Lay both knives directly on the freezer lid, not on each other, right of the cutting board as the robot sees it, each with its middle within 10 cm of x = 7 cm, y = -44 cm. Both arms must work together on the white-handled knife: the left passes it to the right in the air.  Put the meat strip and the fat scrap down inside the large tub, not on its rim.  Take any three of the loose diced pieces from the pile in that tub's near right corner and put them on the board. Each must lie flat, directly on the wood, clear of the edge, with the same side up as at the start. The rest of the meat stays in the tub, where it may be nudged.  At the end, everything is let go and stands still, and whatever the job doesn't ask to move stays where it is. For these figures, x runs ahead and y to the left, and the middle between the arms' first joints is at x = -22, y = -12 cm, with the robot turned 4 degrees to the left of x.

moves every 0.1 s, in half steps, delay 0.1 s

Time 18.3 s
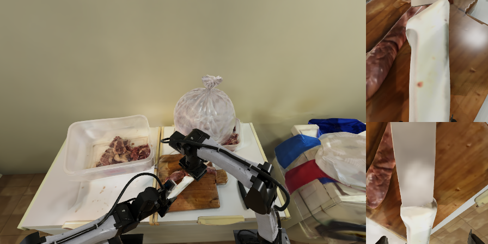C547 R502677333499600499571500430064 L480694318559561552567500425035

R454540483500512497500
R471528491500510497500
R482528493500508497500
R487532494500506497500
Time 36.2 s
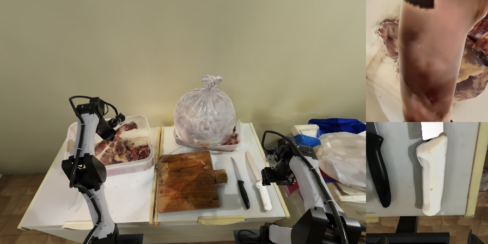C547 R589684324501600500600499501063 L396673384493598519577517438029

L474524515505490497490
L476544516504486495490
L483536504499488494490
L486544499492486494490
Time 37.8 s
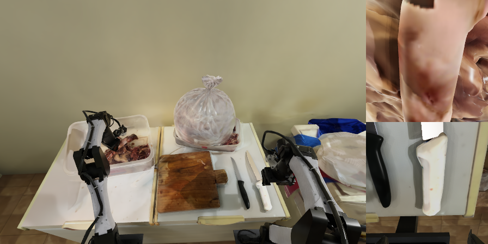C547 R589684324501600500600499501063 L392704386498600497585500447029

L491492508504496498490
L491494505
L491492505
L491492505
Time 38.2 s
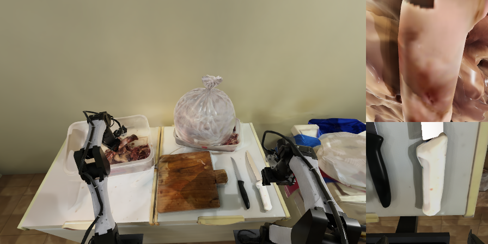C547 R589684324501600500600499501063 L392705386498600496585500447029

L491492505
L492492504
L492492504
L491492505
L492492504
L492492504
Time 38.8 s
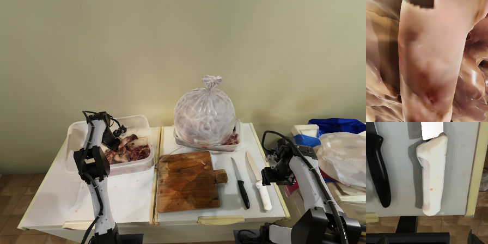C547 R589684324501600500600499501063 L392705387499600497585499447029

L496492502
L499492502
L502492501
L502494501
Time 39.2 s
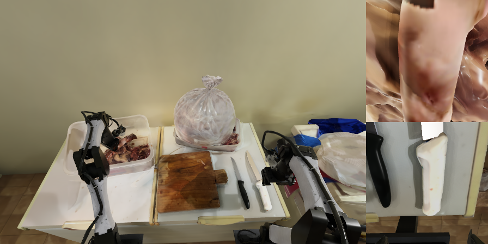C547 R589684324501600500600499501063 L391705387499600498586499449029

L502492501
L502494501
L502494501
L502494501
L502494501
L502494501
L499494502
L499494502500500500532
L499494502500500500532
L500498500500500500525
L502512494
L504512493
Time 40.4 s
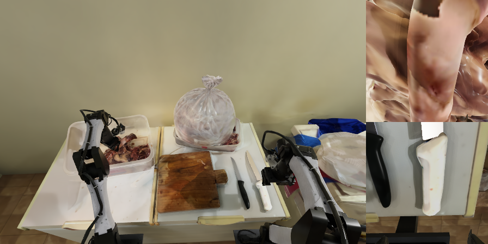C547 R589684324501600500600499501063 L390702388499600500586501449059

L502512491
L502512491
L502482494503500500500
L501452496510500503500
L507412501519492505500
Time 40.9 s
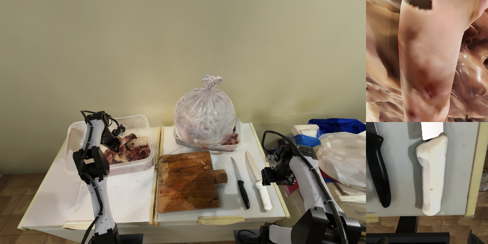C547 R589684324501600500600499501063 L391704386499600497586499449060

L511380506526482506500
L518400507523466503500
L527436505516456500500
L536468504508450496500
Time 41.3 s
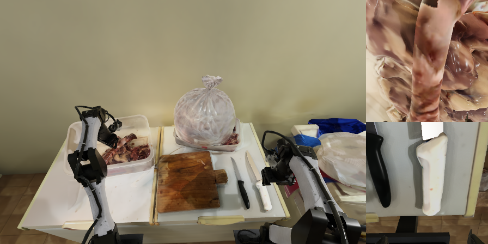C547 R589684324501600500600499501063 L391691386497600506590505458060

L538482498502446494500
L538482495501442493500
L538478495501442493500
L538478498501442493500
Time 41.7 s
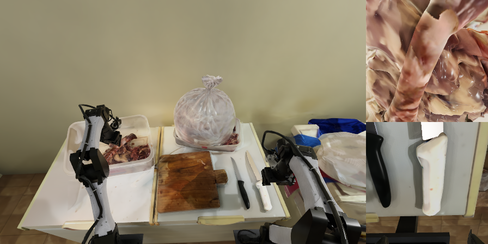C547 R589684324501600500600499501063 L397691386498600505598503482060

L538476501502442494500
L539474506505442494500
L538476508505440494500
L539474506505440491500
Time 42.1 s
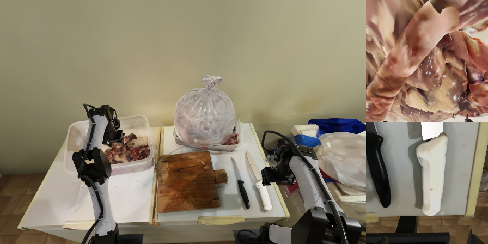C547 R589684324501600500600499501063 L402690384499600501600501510060

L540476508505440491500
L540478508505442491500
L542480509505442491500
L542478506505442491500
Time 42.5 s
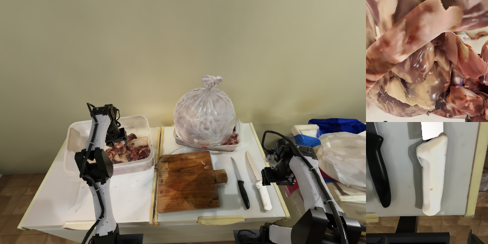C547 R589684324501600500600499501063 L407689383501600500593499537060

L543478504506442489500
L543476502505442491500
L544476497503442490500
L543474499503442490500
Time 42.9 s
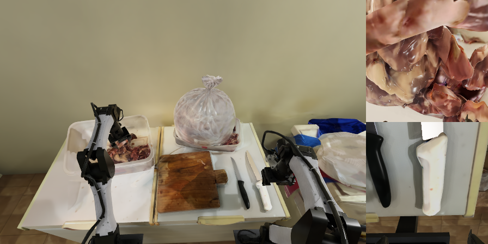C547 R589684324501600500600499501063 L412689383505600499579497562060

L541474500503442490500
L541474500503440490500
L543476499503442490500
L544476500502442491500
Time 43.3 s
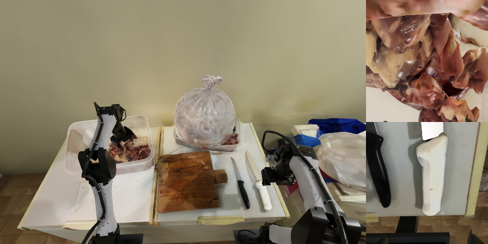C547 R589684324501600500600499501063 L417689382508600500558496581060

L543474499500442490500
L543476499499442492500
L541476498499442492500
L542474496498442493500
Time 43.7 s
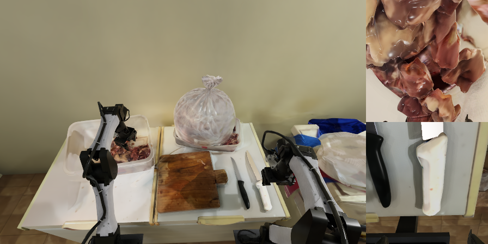C547 R589684324501600500600499501063 L423688382511599500534496594060

L542474496498442493500
L540476499499444494500
L535476498499450494500
L531476497501456496500
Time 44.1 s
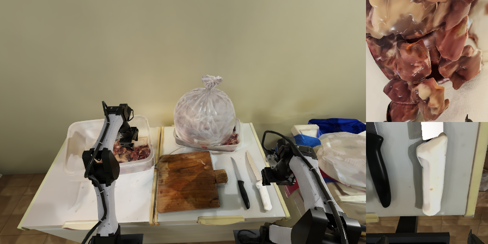C547 R589684324501600500600499501063 L428687382512599500507499600060

L528476497503460497500
L528478495503464497500
L527478499505464497500
L524478499505470497500
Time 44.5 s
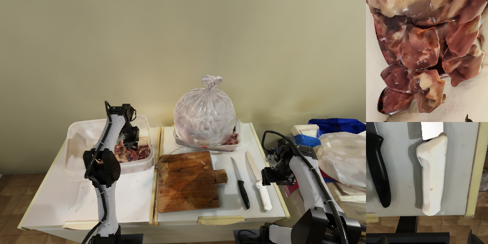C547 R589684324501600500600499501063 L432687381512599501488501599060

L517480498505480497500
L513480500504488498500
L510482500504494498500
L510482503504498498500
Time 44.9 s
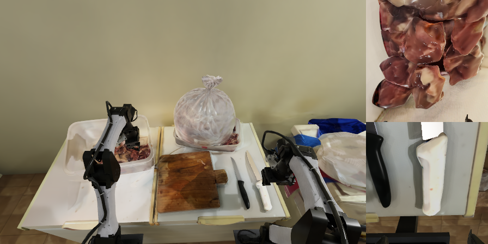C547 R589684324501600500600499501063 L433687381513599502477501597060

L510482503507500498500
L511482506507500498500
L509482502
L507484501
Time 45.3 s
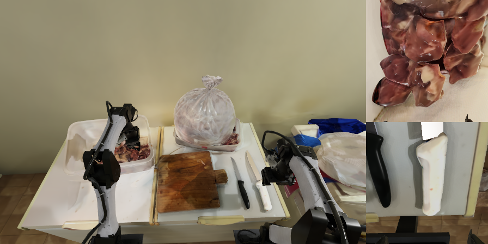C547 R589684324501600500600499501063 L433686381513599503477500597060

L503488503
L500492503
L500496503
hold
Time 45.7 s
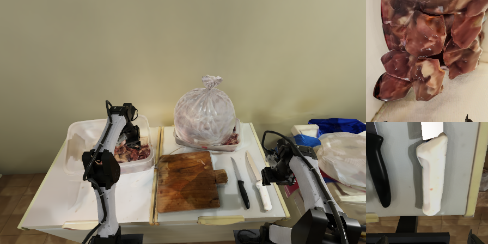C547 R589684324501600500600499501063 L434684381513599504477499597060

hold
hold
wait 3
L500526500500504500500
L500552503500508500500
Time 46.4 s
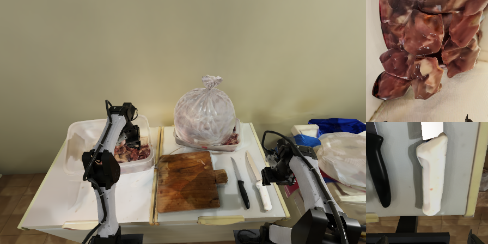C547 R589684324501600500600499501063 L434684382514599506477498597060

L499570494494508501500
L500572487492510501500
L500562487492510501500
L501552486492508501500
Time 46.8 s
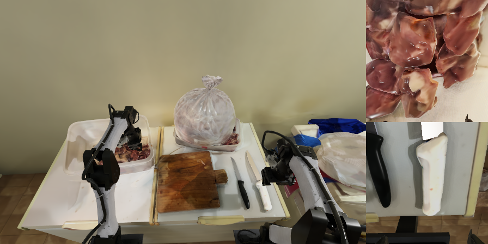C547 R589684324501600500600499501063 L434692384514599507479496598060

L502542488494508501500
L503542487494506501500
L504540485492506501500
L503536484492504501500
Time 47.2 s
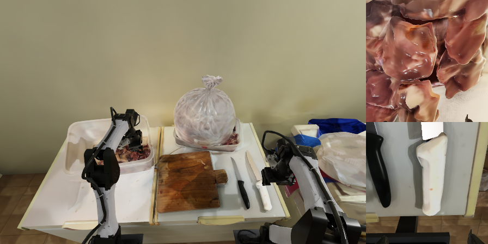C547 R589684324501600500600499501063 L434697384514599507480496598060

L503536487494504501500
L503540487494504501500
L503538484492504501500
L501530486492504501500
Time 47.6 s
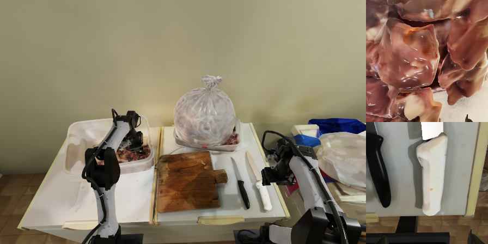C547 R589684324501600500600499501063 L435699384514599507481496598060

L501526486492504501500
L500526487493504502500
L500526487493504502500
L500526487492504501500
L499526486492504501500
L500524487494502501500
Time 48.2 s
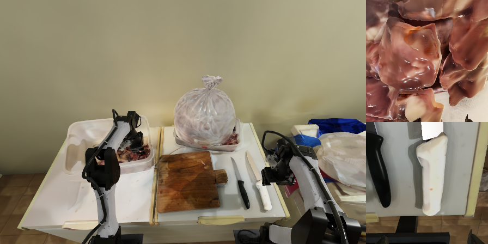C547 R589684324501600500600499501063 L435700383514599507481496598060

L499522489494502501500
L499514494
L500506500
L500506500
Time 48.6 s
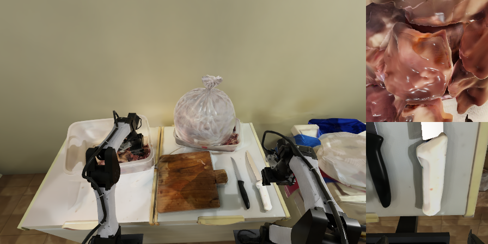C547 R589684324501600500600499501063 L435702382514599504482498598060

L500506500
L500506500
L500504500
L500504500
L500504500
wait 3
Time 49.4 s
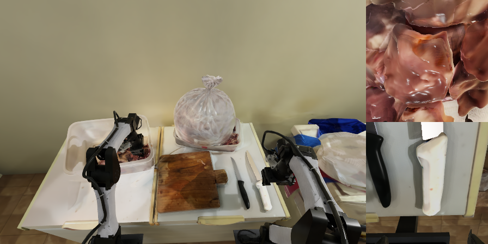C547 R589684324501600500600499501063 L435703382514599504482499598060

hold
L500500500500500500460
L500500500500500500460
L500500500500500500461
L500500500500500500469
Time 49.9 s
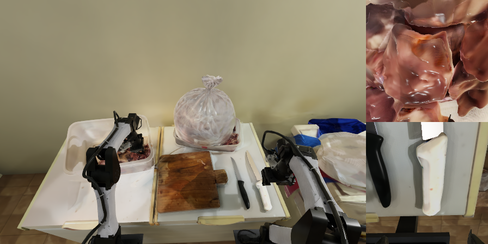C547 R589684324501600500600499501063 L435703382514599504482499598032

L500498500500500500469
L500500500500500500469
L497472500
L496444499
L493400505508502499490
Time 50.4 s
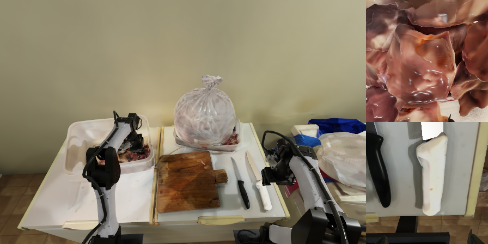C547 R589684324501600500600499501063 L435702381514599502482500598032

L491370514514504499490
L498356506520512498490
L504354501525518498490
L520394473518522497490
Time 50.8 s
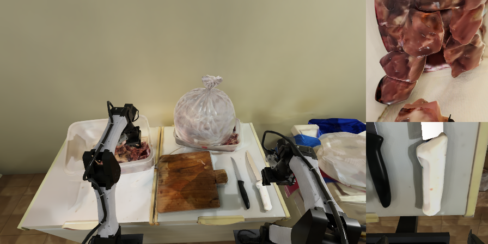C547 R589684324501600500600499501063 L435684380514599504486498599032

L535420454515522497490
L549434434511522499490
L538446448510516498490
L535458448508512499490
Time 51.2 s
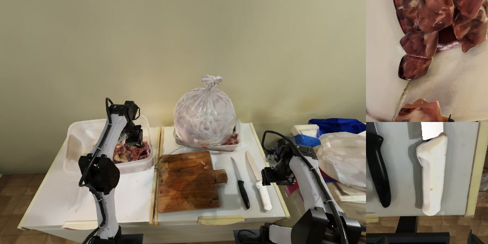C547 R589684324501600500600499501063 L441675373515599505497496600032

L534472440506512499490
L546474426503514500490
L533468447506510499490
L531468447507508498490
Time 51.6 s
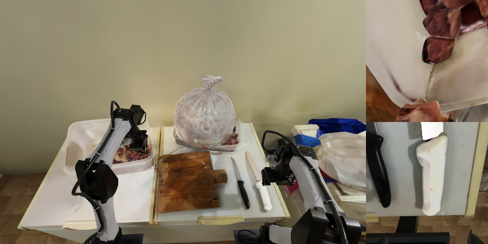C547 R589684324501600500600499501063 L448674364515599502506497600032

L533474441504506498490
L543476426501508498490
L532474449504504498490
L531474447504504498490
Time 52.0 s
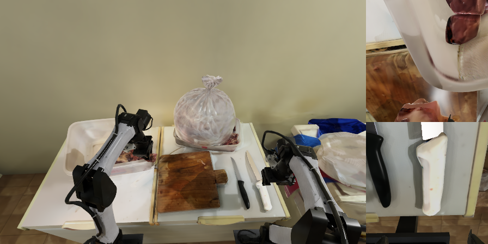C547 R589684324501600500600499501063 L454673354515599499513499599031

L533478441503504500490
L544478428503508500490
L531476447506504499490
L528478448507502498490
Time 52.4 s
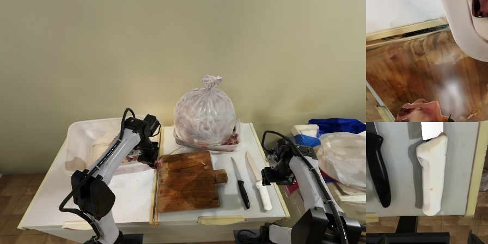C547 R589684324501600500600499501063 L461673345514599496520501598031

L530482442507504498490
L540484429506508499490
L526480449507502498490
L524494455507502498490
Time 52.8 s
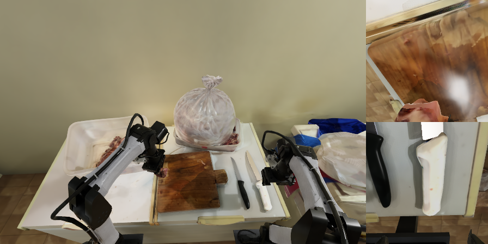C547 R589684324501600500600499501063 L468672335514599495527502596031

L528510453507506498490
L538520441504512498490
L530536460504512498490
L518552481506510499490
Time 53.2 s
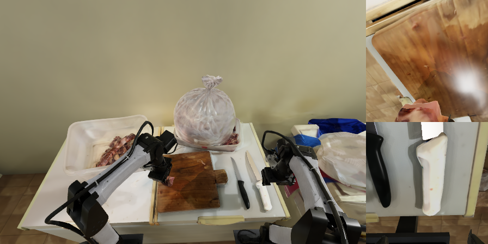C547 R589684324501600500600499501063 L475677327514599494535501594031

L509564495503510500490
L503570503503512500490
L501574508502514501490
L496576507500514503490
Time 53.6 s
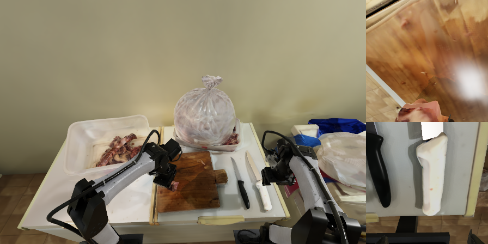C547 R589684324501600500600499501063 L479688327515599496540498592031

L493552505499510504490
L490542502499506502490
L493536505
L490540502
